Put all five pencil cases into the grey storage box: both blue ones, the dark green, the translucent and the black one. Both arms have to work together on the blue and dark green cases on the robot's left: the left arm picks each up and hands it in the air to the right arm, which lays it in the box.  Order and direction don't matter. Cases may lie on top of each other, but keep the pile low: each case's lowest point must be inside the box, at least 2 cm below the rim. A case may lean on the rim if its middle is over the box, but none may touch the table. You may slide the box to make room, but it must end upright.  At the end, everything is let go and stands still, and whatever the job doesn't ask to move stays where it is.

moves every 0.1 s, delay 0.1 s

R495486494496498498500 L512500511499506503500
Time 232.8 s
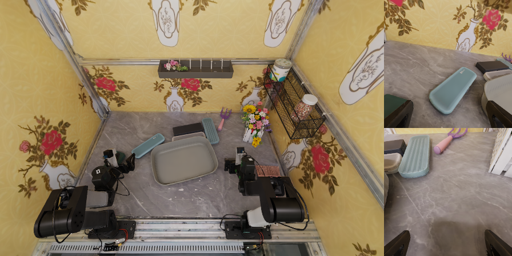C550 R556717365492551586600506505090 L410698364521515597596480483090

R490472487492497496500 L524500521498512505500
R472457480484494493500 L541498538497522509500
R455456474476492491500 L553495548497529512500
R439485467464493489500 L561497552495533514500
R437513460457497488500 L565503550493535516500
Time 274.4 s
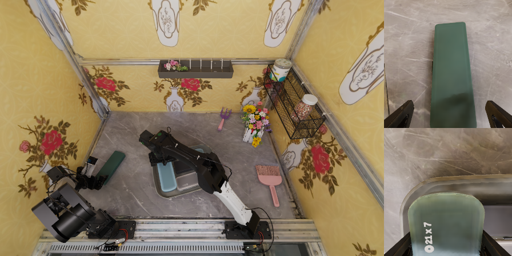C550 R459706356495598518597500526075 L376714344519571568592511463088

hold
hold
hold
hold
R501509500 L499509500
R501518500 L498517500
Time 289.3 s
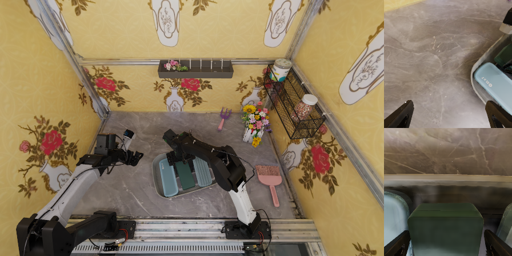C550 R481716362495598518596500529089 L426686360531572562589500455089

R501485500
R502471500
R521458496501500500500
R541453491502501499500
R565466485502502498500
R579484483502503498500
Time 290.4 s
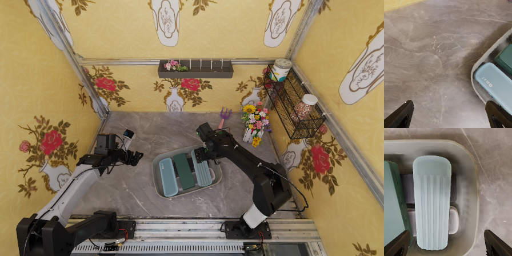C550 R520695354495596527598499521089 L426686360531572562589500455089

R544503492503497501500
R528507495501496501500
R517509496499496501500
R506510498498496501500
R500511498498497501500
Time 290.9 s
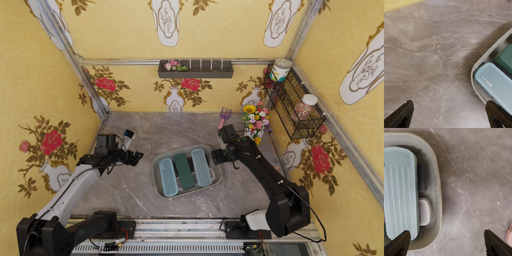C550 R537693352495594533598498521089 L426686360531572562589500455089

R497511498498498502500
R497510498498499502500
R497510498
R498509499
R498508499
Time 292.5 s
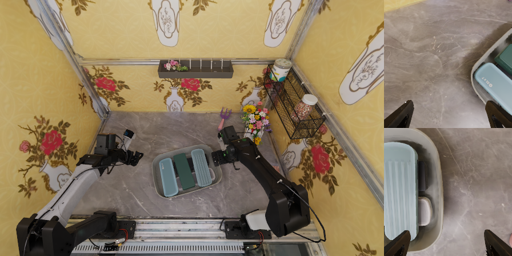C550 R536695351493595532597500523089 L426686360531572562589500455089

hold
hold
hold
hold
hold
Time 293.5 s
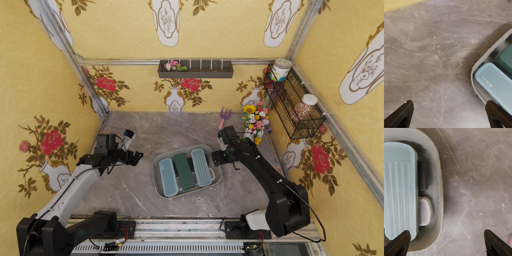C550 R536695351493595532597500523089 L426686360531572562589500455089

done
